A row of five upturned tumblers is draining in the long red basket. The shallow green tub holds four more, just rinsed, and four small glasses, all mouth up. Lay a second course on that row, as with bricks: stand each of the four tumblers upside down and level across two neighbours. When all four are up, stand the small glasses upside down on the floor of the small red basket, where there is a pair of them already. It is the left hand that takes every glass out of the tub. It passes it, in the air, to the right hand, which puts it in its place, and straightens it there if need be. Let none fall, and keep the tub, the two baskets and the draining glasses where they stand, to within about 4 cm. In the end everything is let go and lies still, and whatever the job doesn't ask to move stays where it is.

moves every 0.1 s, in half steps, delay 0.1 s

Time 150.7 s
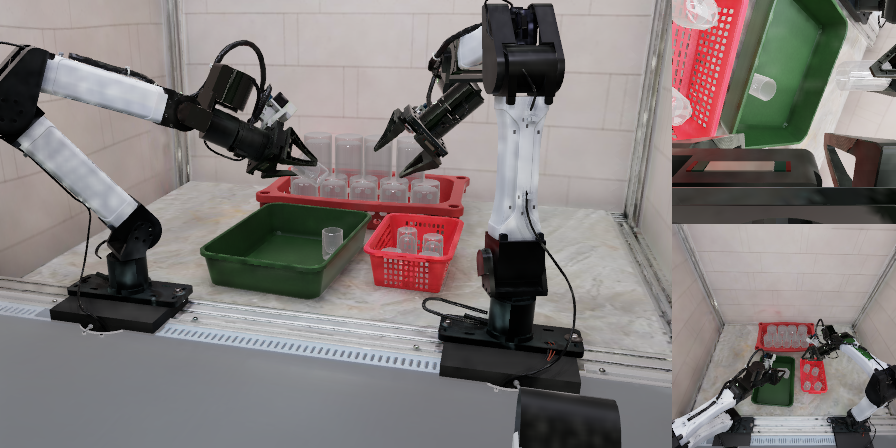C520 R525574544427567510432427490070 L490575534585543530449556565040

R473428482479522560500 L543394507532536431490
R473426485480522559500 L538386506533534430490
R476428488482522560500 L534378502536534430490
R476430488480520559500 L528372499539534427490
R474428489482518557500 L523368499542532427490
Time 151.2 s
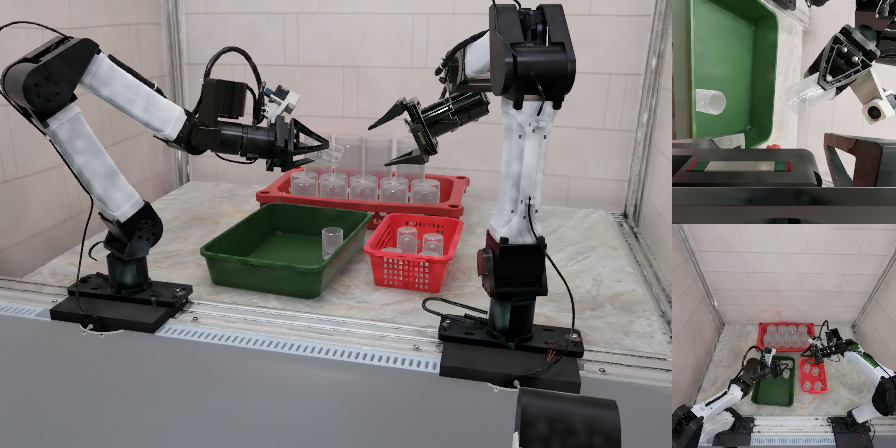C520 R520566541411543515457410509070 L497568541597514520476562574040

R476426496486520556500 L515372495541530434490
R479426499487522554500 L507372487541526439490
R480428501491518547500 L501388479535520451490
R483430503495514540500 L497404477530514462490
R487434505500512533500 L494426478525510474490
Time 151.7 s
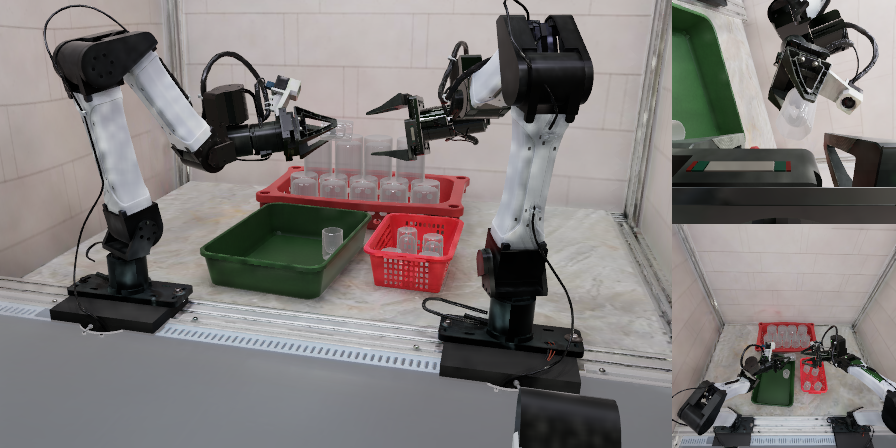C520 R517560540405520525487404526070 L502559544599487510499558582040

R494448500502510524500 L494446480519508482490
R497460497503508517500 L495462485514506488490
R501466499506504511500 L497466486514504488490
R503472497509500508500 L495466487514504488490
R503480494509500505500 L495466487514504488490
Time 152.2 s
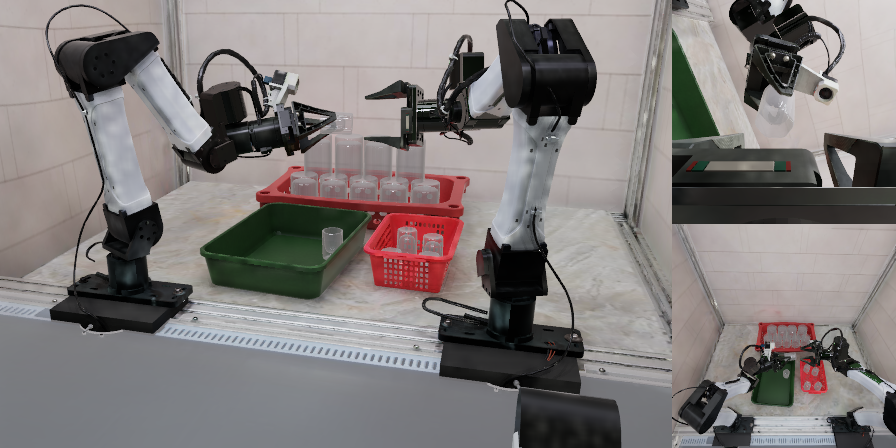C520 R515554542405509529499404529070 L502556543598483508503556583040

R503486494507500504500 L495466487514504488490
R503490491 L495466487514504488490
R503492491 L495466487512504490490
R503492491 L497468489512504490490
R503494491 L498472490508504491490
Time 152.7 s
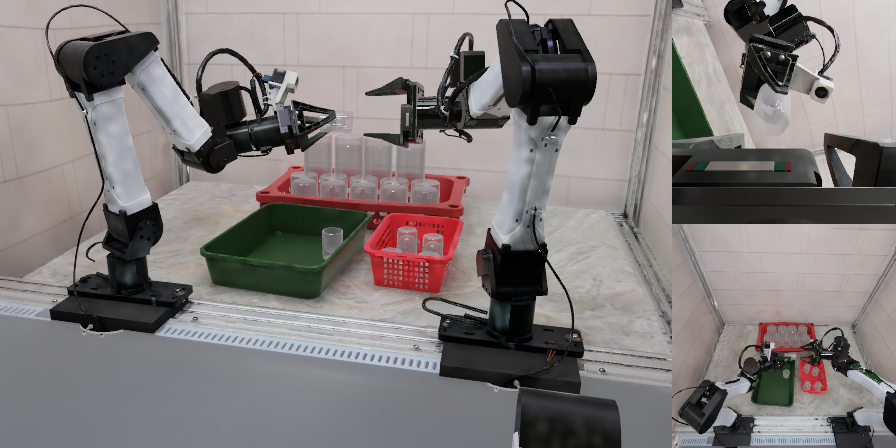C520 R515553542405508530500404527070 L502555542598482507504554584040

R503494491 L497474492508502491490
R503494491 L498476493507502493490
R503494491 L498478493507502493490
R503494491 L498478493507502493490
R503494491 L498478493507502493490
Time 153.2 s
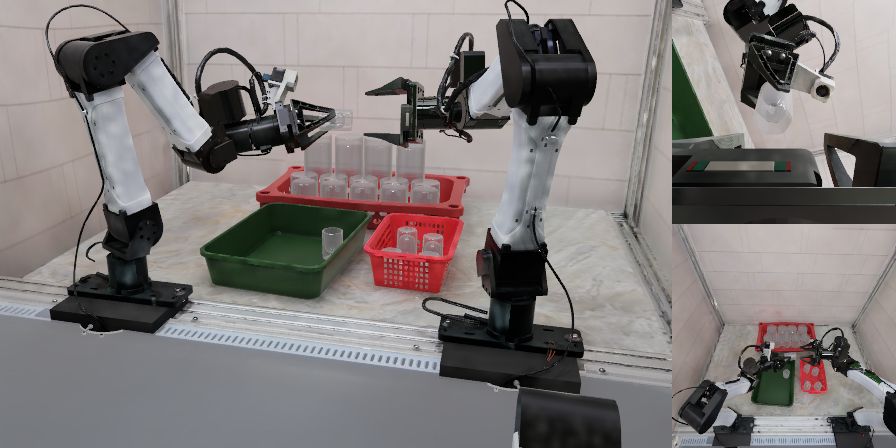C520 R515553542405508530501404527070 L502555542598481506505553584040

R503494494 L498480493505502494490
R501494496 L498480493505502494490
L498482493505502494490
L498480493505502494490
L498482493505502494490
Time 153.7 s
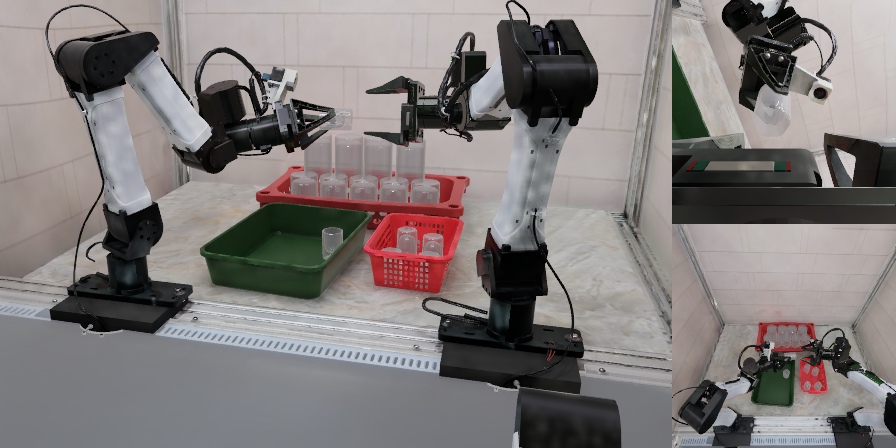C520 R515552541405506530501403525070 L501554542598481506505553585040

L498482493505502494490
L498482493505502494490
L498482493505502494490
L498482493505502494490
L498482496505502494490
L498486496504502496490
L500490497
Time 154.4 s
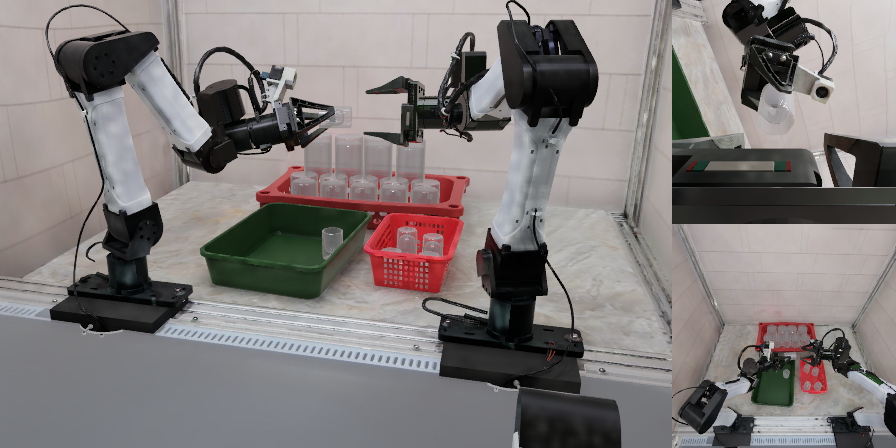C520 R515552541405506530501403525070 L501553542598479505507552585040

L501492499
L501494499
L500494500
L500494500
L500494500
L501494499
L501494499
L500494500
L501494501
L500494500
L500494500
R497506500497502500500 L501494501
R494512500 L500494500
R483516503496504502500 L500494500
R469516504496504502500 L500494500
